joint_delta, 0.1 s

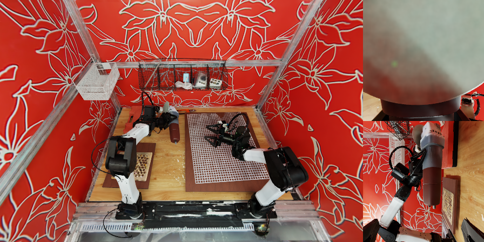R joints 14 95 37 57 -56 91, 349 -77 196, 35 93 -2, -2 -1 -100, 94. L joints -9 107 74 -3 41 -50, 477 122 161, 50 -74 -45, 4 -50 87, 58. Camera -136 63 872, 65 1 -76, 0 -100 -1

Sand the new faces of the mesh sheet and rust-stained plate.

R500500500500500500501 L458483433728560344460
